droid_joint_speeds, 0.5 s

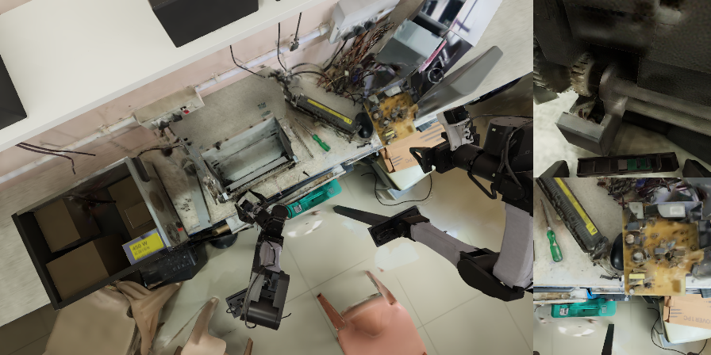R joints -13 75 100 -83 -5 -12, 276 -358 326, 51 -3 -86, -2 -100 2, 92. L joints -41 114 35 33 -55 -41, 358 184 14, 84 35 -41, 38 -92 0, 76. Camera 355 87 959, 4 -2 -100, -44 -90 0

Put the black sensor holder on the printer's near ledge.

[0.00, 0.00, 0.00, 0.00, 0.00, 0.00, 0.00, 0.00, 0.00, 0.00, -0.01, 0.00, 0.00, 0.29]
